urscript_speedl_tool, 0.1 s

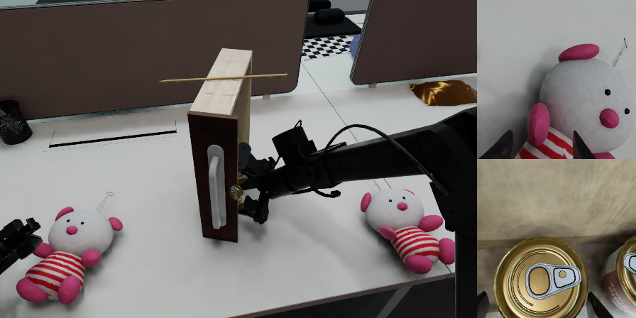R 3 560 460, -73 66 18, 24 0 97, 65. L -379 512 308, 10 75 65, 82 -43 37, 39. Camera 598, 0 69 73, 100 0 0

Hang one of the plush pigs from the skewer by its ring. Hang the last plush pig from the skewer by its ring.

speedl(in_tool([-0.067, 0.008, -0.129, -0.01, -0.06, 0.17]), a=5) # right
rq_move(74) # right
speedl(in_tool([0.046, 0.054, -0.064, 0.16, -0.25, 0.39]), a=5) # left
rq_move(154) # left
